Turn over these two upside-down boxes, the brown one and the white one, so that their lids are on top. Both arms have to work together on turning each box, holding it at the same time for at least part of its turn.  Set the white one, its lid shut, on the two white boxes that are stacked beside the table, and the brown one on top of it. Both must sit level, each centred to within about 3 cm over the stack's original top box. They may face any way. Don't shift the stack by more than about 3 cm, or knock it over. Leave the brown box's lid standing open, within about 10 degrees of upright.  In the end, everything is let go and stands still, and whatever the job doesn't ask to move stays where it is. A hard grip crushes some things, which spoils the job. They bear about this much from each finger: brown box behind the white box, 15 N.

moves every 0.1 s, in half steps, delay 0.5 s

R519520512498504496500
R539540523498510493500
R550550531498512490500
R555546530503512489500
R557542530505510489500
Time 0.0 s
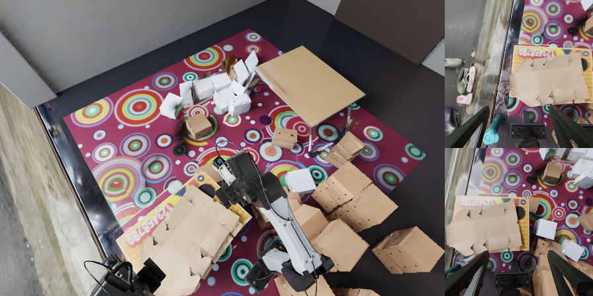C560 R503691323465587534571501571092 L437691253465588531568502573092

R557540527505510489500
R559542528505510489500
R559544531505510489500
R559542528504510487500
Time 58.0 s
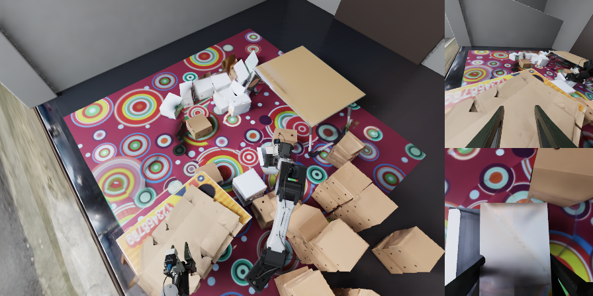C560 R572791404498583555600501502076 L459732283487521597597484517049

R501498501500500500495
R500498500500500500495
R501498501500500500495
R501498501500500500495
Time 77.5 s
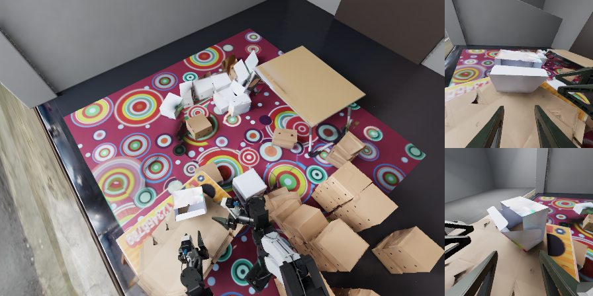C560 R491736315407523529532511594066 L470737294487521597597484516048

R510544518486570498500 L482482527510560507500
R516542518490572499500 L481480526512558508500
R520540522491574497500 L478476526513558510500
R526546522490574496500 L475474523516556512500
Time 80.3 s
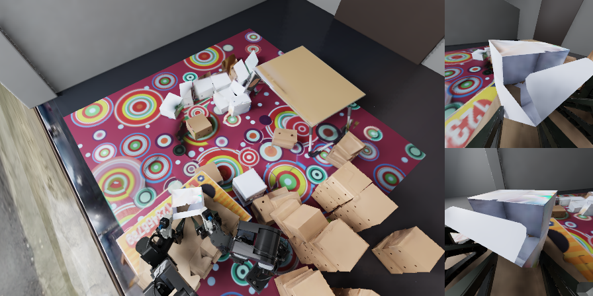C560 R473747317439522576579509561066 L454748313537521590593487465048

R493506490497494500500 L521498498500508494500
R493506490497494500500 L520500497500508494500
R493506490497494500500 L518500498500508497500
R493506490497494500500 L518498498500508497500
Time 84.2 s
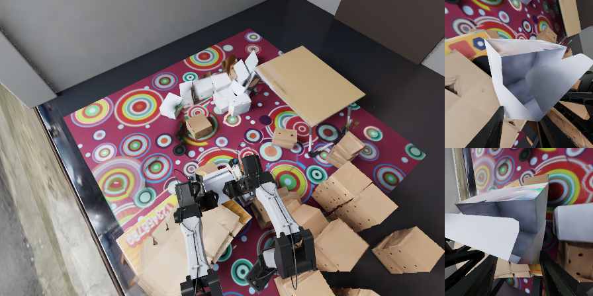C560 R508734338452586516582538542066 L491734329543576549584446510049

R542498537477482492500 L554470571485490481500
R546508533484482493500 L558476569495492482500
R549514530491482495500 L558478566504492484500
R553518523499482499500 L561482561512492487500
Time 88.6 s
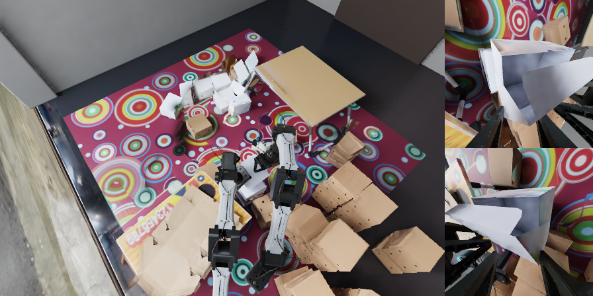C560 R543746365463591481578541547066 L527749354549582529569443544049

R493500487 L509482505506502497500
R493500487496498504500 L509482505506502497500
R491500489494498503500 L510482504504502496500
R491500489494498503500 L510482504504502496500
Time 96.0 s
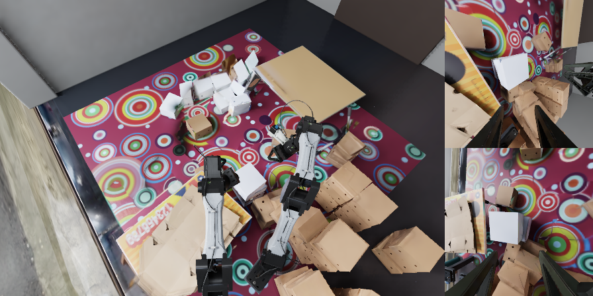C560 R557727374451586512571532563066 L511723343544579543574441532049

hold
R496498493
R496498493
R497496494
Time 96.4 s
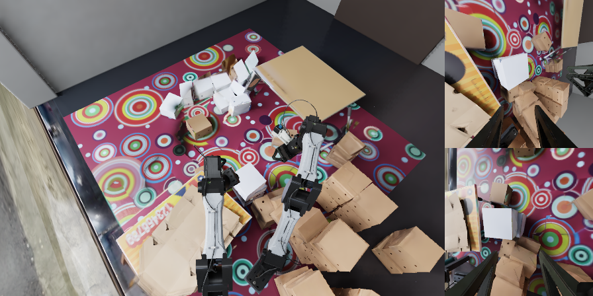C560 R562726374456589514574526562066 L511723343544579543574441532049

R497494497
R499492499
R499492499
R497494500
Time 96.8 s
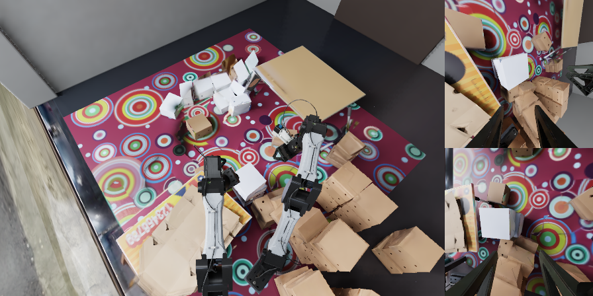C560 R562727375458589515574525563066 L511723343544579543574441532049

hold
hold
hold
R480514495497514497495 L481502485507510507460
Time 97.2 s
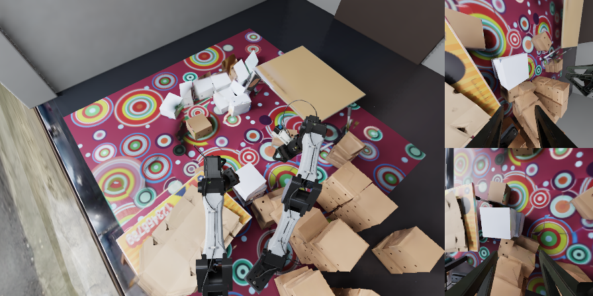C560 R562727374458589515574525563066 L511723343544579543574441532049

R460526490494526492495 L464502471515520514460
R446530479488538489495 L448500459522528521473
R431528476485544486495 L437482459532532525491
R436534475483548486495 L437472459538536527500
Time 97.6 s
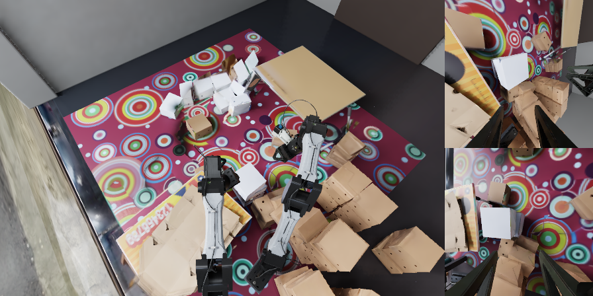C560 R562726374458589515574524563066 L511723343544579543574441532049

R444540475483552486495 L441474458539538529500
R450544477483554484495 L444482458536540529500
R450544477483554484495 L444488458533540529500
R451542479484556482495 L444488458535540530500
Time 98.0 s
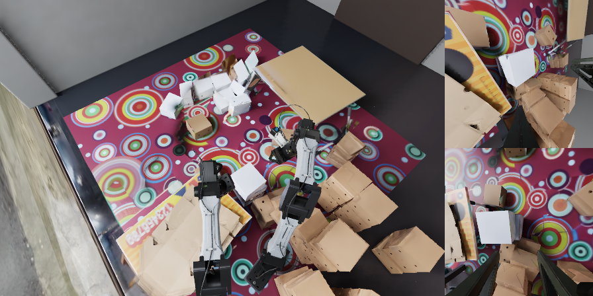C560 R557730373463591521581520555059 L507727338544580541579444525000

R453542480487556482495 L444488458535540530500
R457542481488556481495 L445484456536540529500
R458544483488556481495 L446484458536540529500
R463546484490556479495 L446486458536540529500
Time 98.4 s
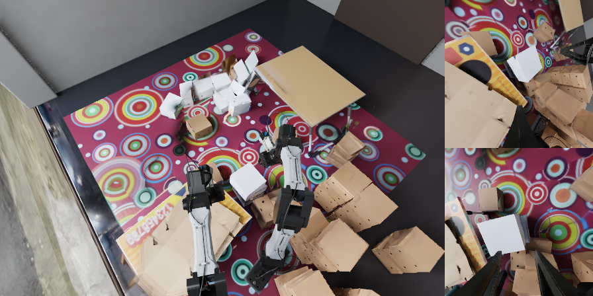C560 R546735370474594523592517536052 L497725331541579546588452503000

R464548485491558478495 L446488458535542530500
R479552491492546482495 L449488458535542530500
R491558495495536485495 L451490456535542530500
R506564497493524487495 L452490452535542530500
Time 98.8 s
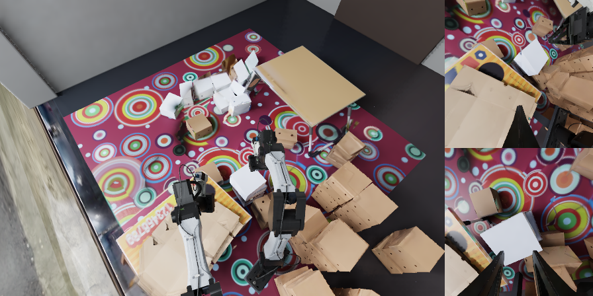C560 R535742367486597522598511514045 L487726324540578549592464482000

R507568496491516489495 L452490452533542529500
R504568496493508490495 L453490453533542529500
R504568493491504492495 L455492455535542530500
R503566491490502490495 L456492453535542530500
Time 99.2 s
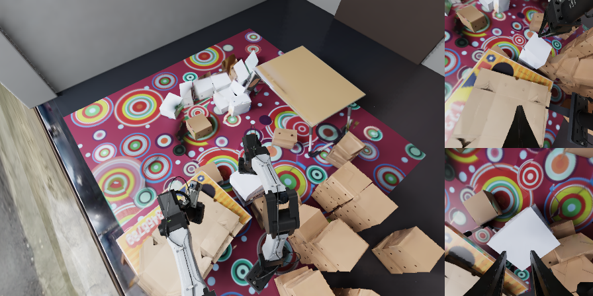C560 R528746365496597522600506493038 L478725317538575553591480463000

R501564493490502490495 L456492453535542530500
R501562493490502490495 L458490457533542529500
R501556493491502492495 L465490464530538526500
R501552493491502492495 L470492474529534522500
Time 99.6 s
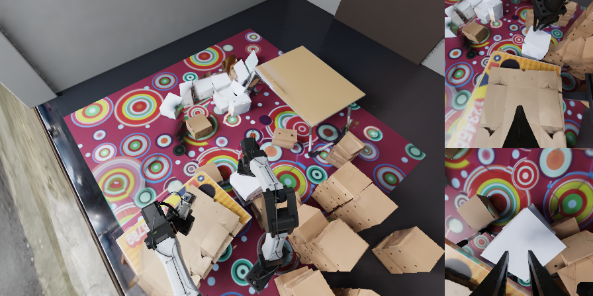C560 R528752365499597523599505485030 L468725310538573557584497446000

R503544491491502492495 L480492489523524516500
R503542491491502492495 L481494493520520514500
R501540493491502492495 L481492493517516511500
R503540494491502492495 L477494492514514511500
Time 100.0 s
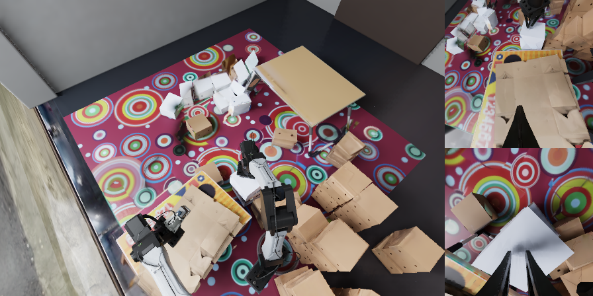C560 R528757365499597523599504485023 L460725302540570559573514434000

R501540493491502492495 L477494495514512511500
R501540493491502492500 L479492496513512510500
R503540491491502492500 L479490496514512508500
R503540491491502492500 L476492496514512508500
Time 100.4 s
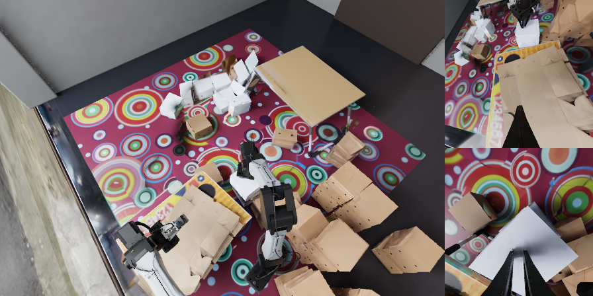C560 R528758365499597523599504485016 L457725299541568561563526427000

R503538491491502492500 L482492499513508507500
R503536491491502492500 L486492503509506505500
R503536491490502490500 L492490506506504503500
R503536491490502490500 L492492506507502501500
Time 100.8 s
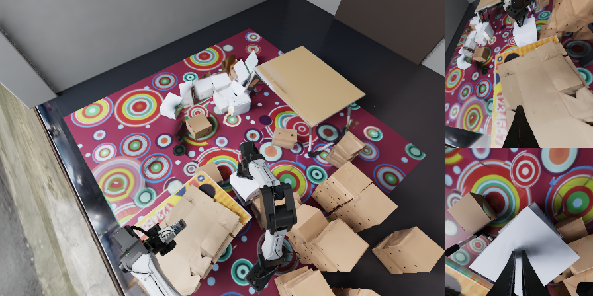C560 R528759365499597523599504485011 L455725297542567561558532425000

R503528494493500493500 L492494506
R501522496494500495500 L493494504
R503520494493500496500 L494496503
R503520494494500497500 L494496503
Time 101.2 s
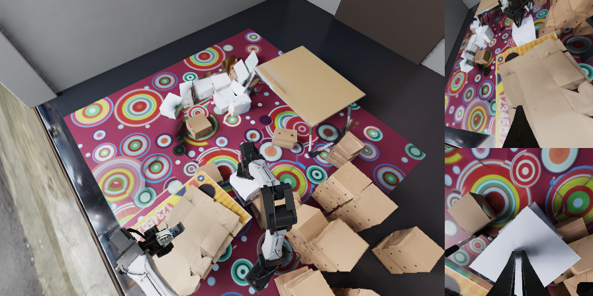C560 R528760365500597522599504485011 L453725296542567561554535424000

R503520494494500497500 L497496503
R503522494494500497500
R503520494494500497500
R503520494493500499500
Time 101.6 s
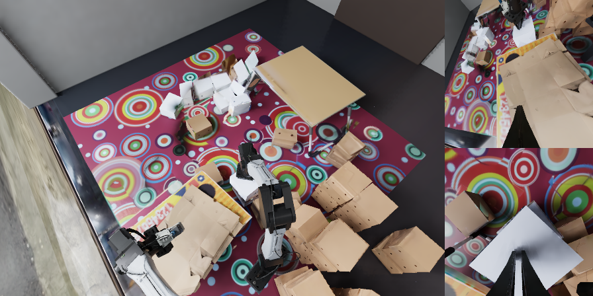C560 R528761365502598522599502484011 L453725296543566562554536424000

R501520493491500497500
R501520493493500499500
R503520491493500499500
R503520491493500499500
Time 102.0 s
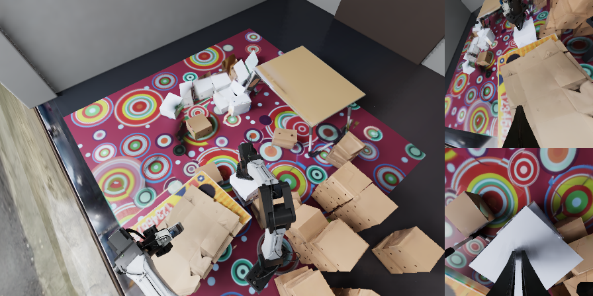C560 R528761365502597522599502484011 L453724296543565563554537424000

R503520491493500499500
R503500491493500499500
R503482491493500499500
R482474472
